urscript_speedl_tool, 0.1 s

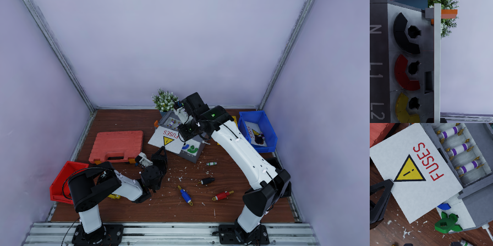R -3 586 446, -33 83 45, 81 0 58, 31. L -114 737 453, 12 3 99, 0 -100 3, 4. Camera 877, -1 77 64, 100 1 0

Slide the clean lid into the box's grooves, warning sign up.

speedl(in_tool([0.000, 0.000, 0.000, 0.00, 0.00, 0.00]), a=5) # right
rq_move(165) # right
speedl(in_tool([0.010, 0.000, -0.003, 0.00, 0.00, 0.00]), a=5) # left
rq_move(255) # left
